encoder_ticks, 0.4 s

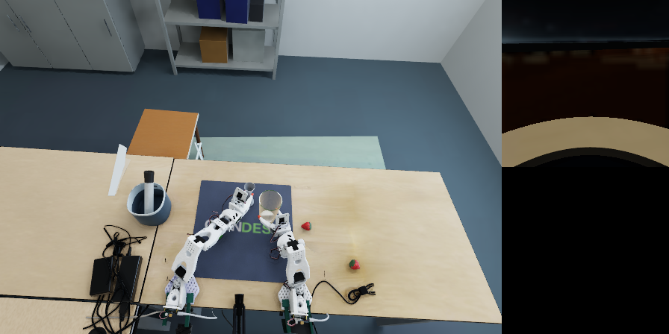R joints -21 25 57 -84 87, 267 -113 56, 96 28 -2, -28 96 2, 65. L joints 30 40 -5 -30 93, 331 -11 76, 83 -54 -12, -55 -84 -1, 17. Camera -138 -23 971, 55 0 -83, 5 -100 3
1812,2336,2702,1095,3043,65,2393,2504,1996,1708,3104,17

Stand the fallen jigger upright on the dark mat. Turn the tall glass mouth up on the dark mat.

1811,2341,2691,1093,3050,25,2393,2504,1995,1708,3104,0
